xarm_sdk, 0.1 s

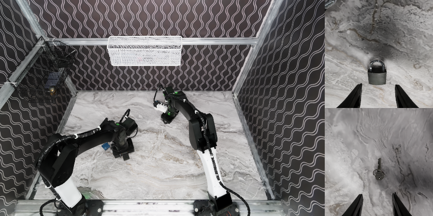R 474 -93 40, 13 19 -97, 81 -58 -1, 43. L 253 132 43, 0 1 -100, 36 -93 -1, 51. Camera -121 -66 892, 63 0 -78, 0 -100 0
right.set_servo_cartesian([474.5, -93.3, 39.9, -179.6, -13.4, 54.4])
right.set_gripper_position(394)
left.set_servo_cartesian([253.2, 131.7, 43.4, -179.6, -0.1, 21.3])
left.set_gripper_position(468)

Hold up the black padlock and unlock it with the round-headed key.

right.set_servo_cartesian([479.1, -86.4, 37.1, -179.3, -14.8, 54.1])
right.set_gripper_position(404)
left.set_servo_cartesian([249.9, 133.5, 40.4, -179.3, 0.3, 21.3])
left.set_gripper_position(462)
